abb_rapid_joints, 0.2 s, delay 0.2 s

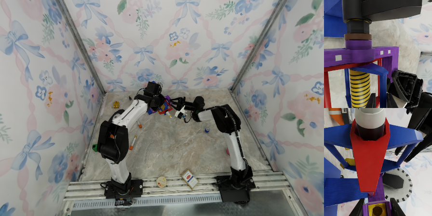R joints 20 140 82 69 -57 -78, 482 18 154, 21 97 11, 1 -11 99, 30. L joints -24 102 86 -29 8 -64, 445 81 204, 57 -43 -71, 36 -64 68, 13. Camera -123 113 859, 62 -3 -78, -5 -100 1
T_ROB_R: MoveAbsJ [19.7,139.6,81.6,69.4,-57.4,-78.3], vmax, fine, tool0;
T_ROB_R: g_MoveTo 30.1;
T_ROB_L: MoveAbsJ [-23.7,102.4,86.1,-29.4,8.5,-63.6], vmax, fine, tool0;
T_ROB_L: g_MoveTo 13.0;

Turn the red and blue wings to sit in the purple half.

T_ROB_R: MoveAbsJ [18.2,141.1,82.2,71.1,-58.5,-77.5], vmax, fine, tool0;
T_ROB_R: g_MoveTo 27.9;
T_ROB_L: MoveAbsJ [-23.9,104.6,88.1,-33.0,7.0,-61.8], vmax, fine, tool0;
T_ROB_L: g_MoveTo 12.2;
